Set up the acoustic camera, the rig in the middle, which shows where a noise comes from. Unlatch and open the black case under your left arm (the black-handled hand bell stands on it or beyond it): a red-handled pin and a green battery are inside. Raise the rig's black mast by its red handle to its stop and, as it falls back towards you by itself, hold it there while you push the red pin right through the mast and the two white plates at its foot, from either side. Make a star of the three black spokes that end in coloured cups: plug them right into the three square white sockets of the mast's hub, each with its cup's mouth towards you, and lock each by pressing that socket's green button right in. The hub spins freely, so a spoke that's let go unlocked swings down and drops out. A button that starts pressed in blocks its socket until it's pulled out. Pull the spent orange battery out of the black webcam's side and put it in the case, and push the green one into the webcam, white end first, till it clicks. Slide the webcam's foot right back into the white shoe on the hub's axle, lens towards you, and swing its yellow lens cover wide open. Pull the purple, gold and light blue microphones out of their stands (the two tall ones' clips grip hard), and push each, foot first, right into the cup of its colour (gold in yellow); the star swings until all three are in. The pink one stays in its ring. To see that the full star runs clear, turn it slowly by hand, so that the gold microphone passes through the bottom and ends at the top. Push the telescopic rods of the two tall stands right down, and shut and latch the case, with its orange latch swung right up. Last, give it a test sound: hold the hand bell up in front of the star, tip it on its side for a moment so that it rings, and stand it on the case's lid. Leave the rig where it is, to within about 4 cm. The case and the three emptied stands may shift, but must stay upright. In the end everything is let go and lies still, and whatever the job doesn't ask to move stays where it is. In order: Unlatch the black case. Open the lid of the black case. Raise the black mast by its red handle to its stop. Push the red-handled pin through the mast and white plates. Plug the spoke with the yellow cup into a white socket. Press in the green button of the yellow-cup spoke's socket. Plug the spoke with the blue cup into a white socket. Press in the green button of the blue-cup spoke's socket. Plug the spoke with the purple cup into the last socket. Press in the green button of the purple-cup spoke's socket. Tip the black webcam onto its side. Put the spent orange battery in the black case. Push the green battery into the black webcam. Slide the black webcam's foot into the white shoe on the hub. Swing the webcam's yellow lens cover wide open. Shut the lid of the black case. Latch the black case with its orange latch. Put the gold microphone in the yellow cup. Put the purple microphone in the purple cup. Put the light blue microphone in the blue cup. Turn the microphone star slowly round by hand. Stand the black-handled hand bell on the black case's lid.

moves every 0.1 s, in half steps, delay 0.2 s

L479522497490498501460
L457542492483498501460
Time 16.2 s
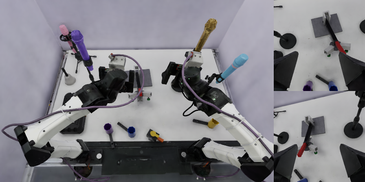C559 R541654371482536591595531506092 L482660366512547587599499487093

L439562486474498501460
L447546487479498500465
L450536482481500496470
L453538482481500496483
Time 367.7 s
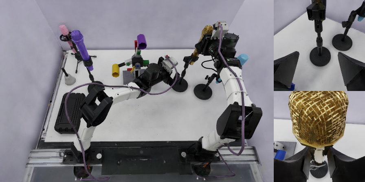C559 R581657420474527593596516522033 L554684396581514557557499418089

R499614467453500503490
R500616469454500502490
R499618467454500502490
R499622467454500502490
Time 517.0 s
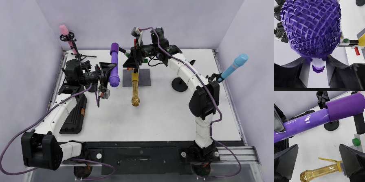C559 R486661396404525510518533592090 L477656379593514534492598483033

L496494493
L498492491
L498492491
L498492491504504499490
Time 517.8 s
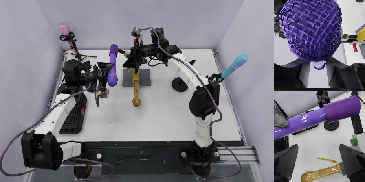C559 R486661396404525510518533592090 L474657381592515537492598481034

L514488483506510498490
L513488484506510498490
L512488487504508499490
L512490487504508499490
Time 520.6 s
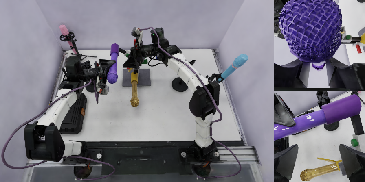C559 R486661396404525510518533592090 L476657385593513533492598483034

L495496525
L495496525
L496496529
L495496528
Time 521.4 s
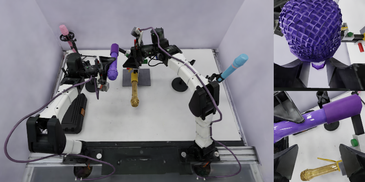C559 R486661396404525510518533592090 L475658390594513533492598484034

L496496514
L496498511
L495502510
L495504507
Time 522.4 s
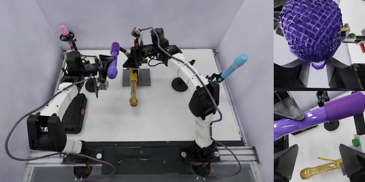C559 R486661396404525510518533592090 L475657391594513531492598484034

L498504501
L498502501
hold
R526490491500510497500
R554480483501520492500
R574472476501526489500
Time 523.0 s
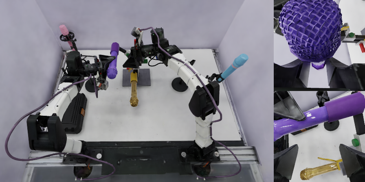C559 R486661396404526510519534592090 L475657391594513531492598483034

R590446474507532489500
R596440468509536489500
R592456467507534486500
R591476465503536485500
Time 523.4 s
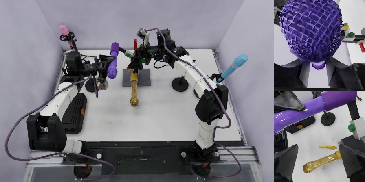C559 R496657392407530522532532589090 L475657391594513532492598483034

R591492468499536483500
R594504468496536483500
R597506463497536481500
R597504460497536481500
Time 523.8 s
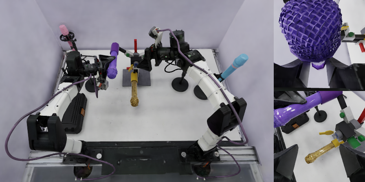C559 R509653387414535537547527584090 L475657391594513532492598483034

R596508456497534481500
R595512454497534481500
R593522453497534481500
R593528453497534481500
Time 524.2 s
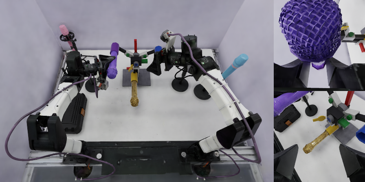C559 R522651381423540550561524576090 L475657391594513532492598483034

R592532451497532481500
R592532451497532481500
R589534451497532481500
R586540451496532480500
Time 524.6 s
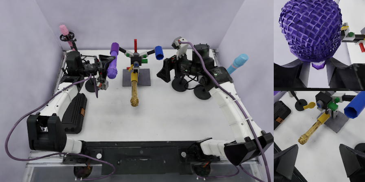C559 R534653373434544561573519566090 L475657391594513532492598483034

R585544449496532480500
R585546449495532478500
R585550449495532478500
R584552447495530478500
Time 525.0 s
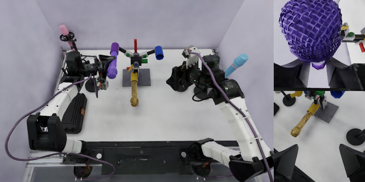C559 R545656365446548569583514555090 L475657391594513532492598483033

R579556451493530480500
R561546464494522484500
R552542472493520485500
R545538475494518487500
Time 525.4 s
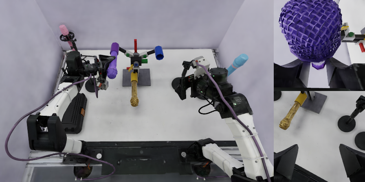C559 R556661357459551575590508544090 L475657391594513532492598483033

R543536477494516487500
R539536478494514487500
R535530483494512490500
R530528485495512491500
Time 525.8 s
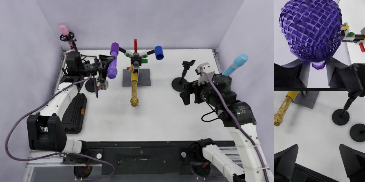C559 R560664353465552578592505538090 L475657391594513532492598483033

R527526488495510491500
R524526488495510491500
R524524488495508491500
R524524488495508491500
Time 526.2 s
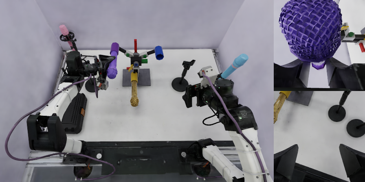C559 R563665351469553579594503534090 L475657391594513532492598483033

R519520492496506493500
R515518496496506493500
R512516498496504495500
R510516499496504495500
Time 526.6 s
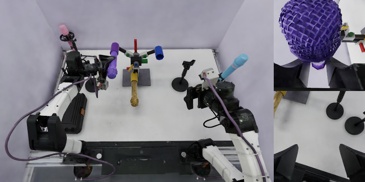C559 R565666350472554579595502532090 L475657391594513532492598483033

R509516498496504495500
R509516498496502495500
R507512499
R504506499
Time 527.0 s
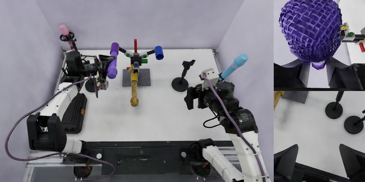C559 R566668350473555579595501531090 L475657391594513532492598483033

hold
hold
hold
hold
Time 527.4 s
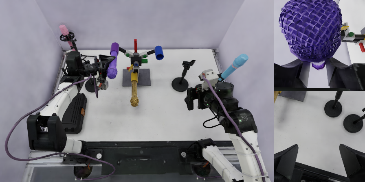C559 R566668349474556579595501531090 L475657391594513532492598483033

L493522495504500499490
L482544491507500499490
L476564487510500499490
L475574482510502499490
L485572482513502500490
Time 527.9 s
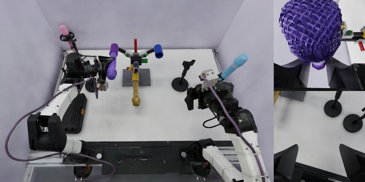C559 R566668349474556579595500531090 L472662391594512533493598484033

L492568481514504501490
L497568484514502501490
L500568487516502500490
L505572488514502501490
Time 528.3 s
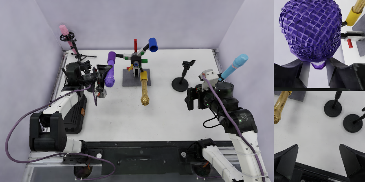C559 R566668349474556579595500531090 L469673388593512534493599485033

L511572488514500501490
L512544492514500501490
L516536494514500501490
L514532498514496501490
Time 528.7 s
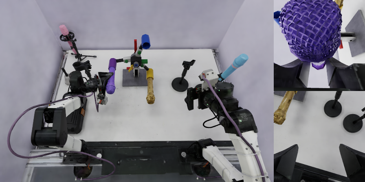C559 R566668349474556579595500531090 L470685386593511534493599487033

L517536496511496501490
L514530498508496501490
L513522500506496500490
L511516501506496500490
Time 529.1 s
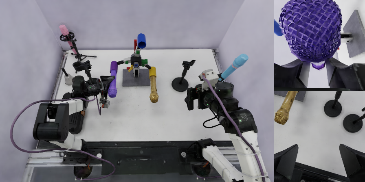C559 R566668349474556579595500531090 L472690385593510535493599490033

L513518500506496500490
L513522500506496500490
L513520500506496500490
L513518500506496500490
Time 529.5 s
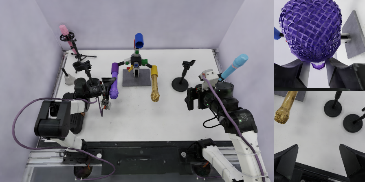C559 R566668349474556579595500531090 L473693384593510535493599491033

L513518500506496500490
L511512501506496500490
L507508502504496499490
L504502502
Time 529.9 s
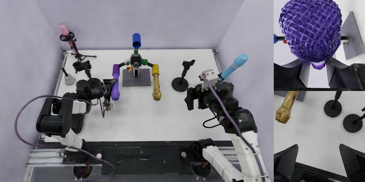C559 R566668349474556579595500531090 L474696384593510535493599491033

hold
L503500503
L503500503
hold
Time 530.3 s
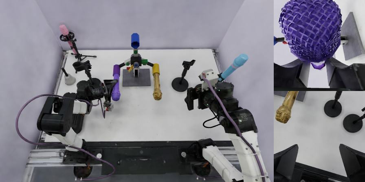C559 R566668349474556579595500531090 L474696384593509536493599491033

hold
hold
hold
hold
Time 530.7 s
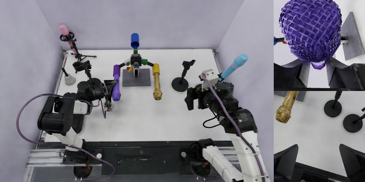C559 R566668349474556579595500531090 L475696384593509536494599492033

hold
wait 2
R500500500500500500475 L500498503501498502540
R500500500500500500475 L500498503501498502540
R500500500500500500482 L500498503501500502540
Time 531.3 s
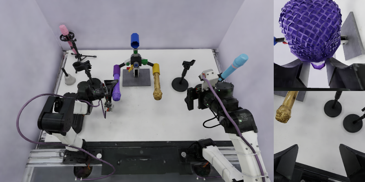C559 R566668349474556579595500531084 L475696384593509537493599492034

L506498492500506500519
L508498488499510498515
L508500488499510498510
L508500488499510498500
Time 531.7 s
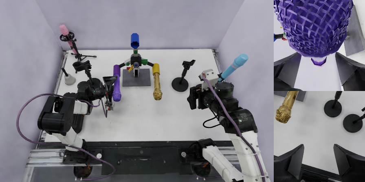C559 R566668349474556579595500531065 L473696386590510542493599493086

L507500489497508500500
L505500493
R527498514503510503500 L488500489
R554494527505520503500 L473496486
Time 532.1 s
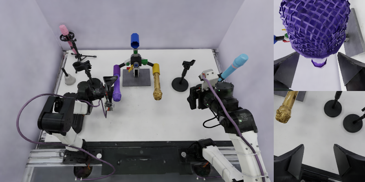C559 R566668349474556579595500531065 L474696385592509539493599493087

R573492537508526506500 L459494482
R571488544511524507500 L448492479
R565486550514518507500 L447498471
R562484552515516506500 L453506466494502500500
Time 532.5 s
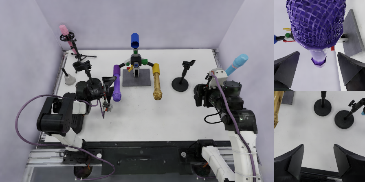C559 R578668353488555583599502513065 L470695384592509538493600494087

R565484555517516504500 L455512465493502498500
R565482555518518506500 L455512465493502498500
R566482554518518506500 L455512462493502498500
R571480556519520504500 L470510468493502498500
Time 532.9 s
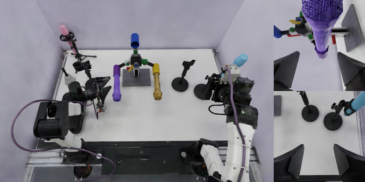C559 R590667360499552585600505498065 L463694382592508538493600494087

R571480556519522504500 L485510473494504500500
R566478554518522506500 L498514479492504499500
R546478542517516504500 L499516483492502499500
R541478536517514504500 L497512487493498498500
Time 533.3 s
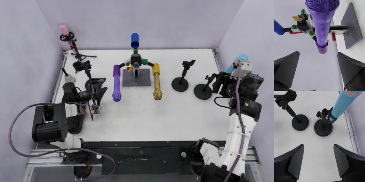C559 R602667367510549587599507485065 L459694379593508536493600494087

R537472532517512501500 L495508491
R537468529517514501500 L495506491
R533472527516512500500 L496502495
R529472525514510501500
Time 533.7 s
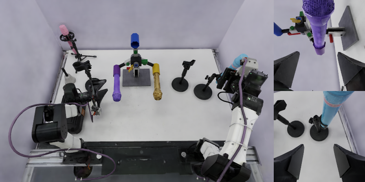C559 R609668371514548587597510478065 L459695378593509536494599492087

R525468521514510498500
R524468519514510498500
R524466519514510498500
R524464519514510498500
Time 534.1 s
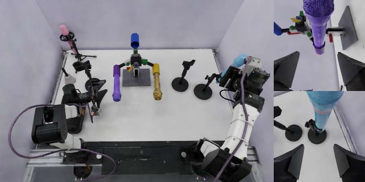C559 R612668373517547586596512474065 L459695377593508537494600492087

R524464519513508497500
R517462514513506497500
R513462512515504496500
R508462509513504494500
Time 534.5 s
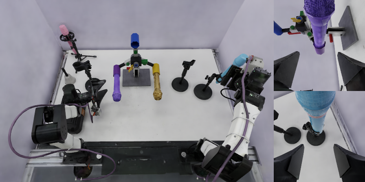C559 R614669374519547586595513471065 L459695378593508537494600492087

R506462510513502494500
R505466509512502495500
R502466509512502495500
R502468509510502497500
